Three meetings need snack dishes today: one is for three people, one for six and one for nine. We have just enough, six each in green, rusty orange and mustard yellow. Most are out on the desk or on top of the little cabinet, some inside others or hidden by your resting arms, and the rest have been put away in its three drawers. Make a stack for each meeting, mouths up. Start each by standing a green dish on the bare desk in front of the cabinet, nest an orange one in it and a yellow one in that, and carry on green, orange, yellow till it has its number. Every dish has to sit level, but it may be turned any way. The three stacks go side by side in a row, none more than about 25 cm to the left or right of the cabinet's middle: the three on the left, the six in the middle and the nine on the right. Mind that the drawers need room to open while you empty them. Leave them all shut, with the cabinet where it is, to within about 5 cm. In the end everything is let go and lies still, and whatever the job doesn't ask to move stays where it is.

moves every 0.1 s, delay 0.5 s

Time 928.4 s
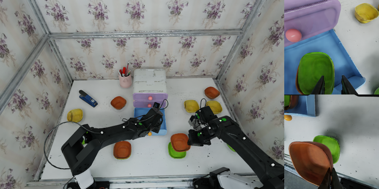C550 R559692330466594506594534504004 L519694365534570562590495457027

R494500502505503502497 L503510503
R495498504505502502497 L503509502
R495497506506501502497 L503508503
R496496507506500502497 L503507502
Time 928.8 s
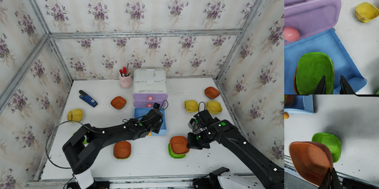C550 R558694327467594507594533502004 L519696365534570562590495457026

R496496506506500501497 L503507502
R496496506505500501497 L503508502
R496496506505500501497 L502507502
R497497506505500501497 L501503501
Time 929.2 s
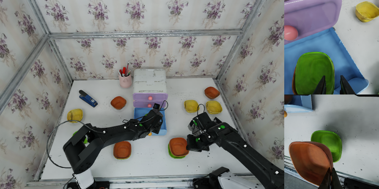C550 R558695325467594507594533500004 L519696365534570563590494457026

R498498504504500501497
R499499502
hold
hold
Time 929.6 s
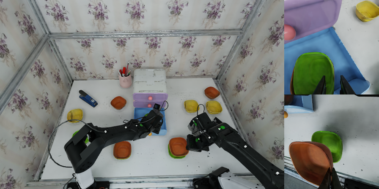C550 R557694326467594509594533500003 L520698365534571562590495457026

hold
hold
R498508504498503504497
R496516508497506507497
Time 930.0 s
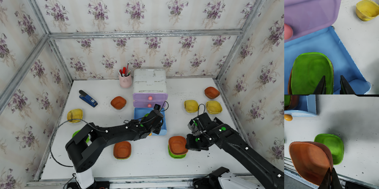C550 R557694327466593513594534501003 L520698365534570562590495457026

R498525508495507506497
R500528507495508505497
R501527501495505503497
R502526494495503502497
R501516496497502501497
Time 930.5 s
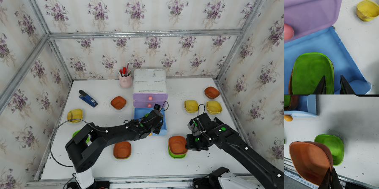C550 R557696327465593512594535500003 L520698366534570563590495457026

R501507500
R499499503501501501524
R499498501502500501524
R499498500501500501517 L500500500499500500474
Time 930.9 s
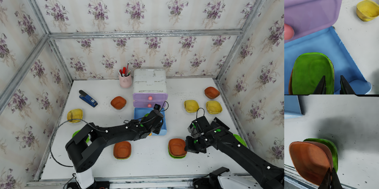C550 R558706327465593508593535492003 L520698366533570563590495457026

L500500500499500500474
L500500500499500500491
hold
hold
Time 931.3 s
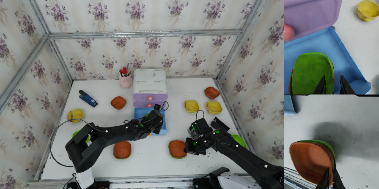C550 R558707327465593509593536491026 L520698366533570563590495457026

hold
R508489494498499498500
R515478490496499495500
R516466499499496492500
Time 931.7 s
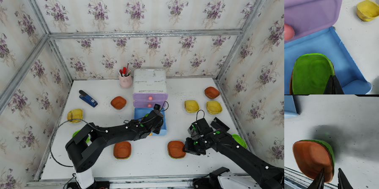C550 R558707327464593510593536492026 L520698366533570563590495458003

R514460510503492490500
R518469520503491487500 L500488498499500501498
R524480525501491484500 L498477497499500502498
R529491530500492483505 L499463496
R531494532501491483505 L501451495501502500498
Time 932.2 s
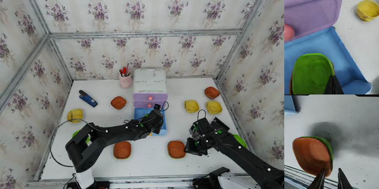C550 R560702326466594509593534491026 L520698366533570563590495458003

R531496535502491484500 L501444493504507499498
R531496536503491484500 L501444491506511500498
R530497537502492485500 L497457481507518504498
R530498537502492486500 L495468472508523507498
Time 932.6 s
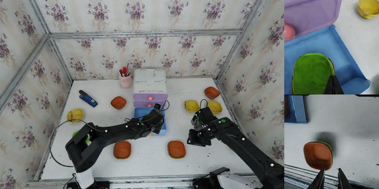C550 R564694335476597510597524498028 L519696365531574560590497457003

R530498539502493486500 L493479461508526509498
R530499539502493487500 L491488455508527509498
R529499540502493487505 L491496454508527509498
R529499540502494487505 L492498456508526508498
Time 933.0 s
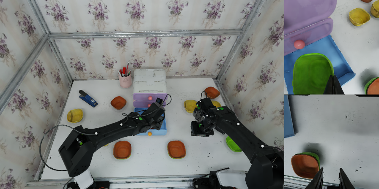C550 R572693346489599511599510504030 L520681363536572560587498450003

R529499540502494487500 L493501458509526508498
R530499540502494486500 L493503458509526507498
R530499539502494487500 L494510460510527507498
R529500539502495487500 L495514462510527507498
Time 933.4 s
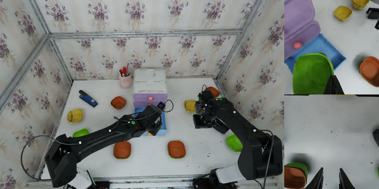C550 R580694358500599511600499508032 L517676350545572553571508430003

R528500539502495488500 L496520466509527506498
R528500539501496488500 L498522469509526505498
R521500527501496491500 L501512481508519501498
R520500524501497492500 L504510485508517500498
